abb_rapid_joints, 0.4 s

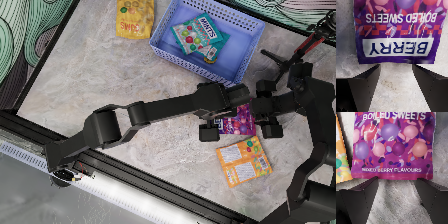R joints 6 127 96 -66 -14 -111, 388 -225 26, -14 24 -96, 90 43 -3, 61. L joints -49 138 114 -60 3 16, 314 -73 22, 4 -12 -99, -91 -42 1, 59. Camera 148 -1 761, 17 8 -98, 40 -92 0
T_ROB_R: MoveAbsJ [5.8,127.5,96.5,-65.8,-14.3,-110.7], vmax, fine, tool0;
T_ROB_R: g_MoveTo 60.6;
T_ROB_L: MoveAbsJ [-49.5,137.7,114.3,-59.6,2.9,15.7], vmax, fine, tool0;
T_ROB_L: g_MoveTo 58.8;

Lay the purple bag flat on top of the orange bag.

T_ROB_R: MoveAbsJ [5.9,126.5,100.2,-70.8,-14.9,-110.5], vmax, fine, tool0;
T_ROB_R: g_MoveTo 62.2;
T_ROB_L: MoveAbsJ [-49.5,137.0,118.8,-64.1,3.0,15.8], vmax, fine, tool0;
T_ROB_L: g_MoveTo 59.2;
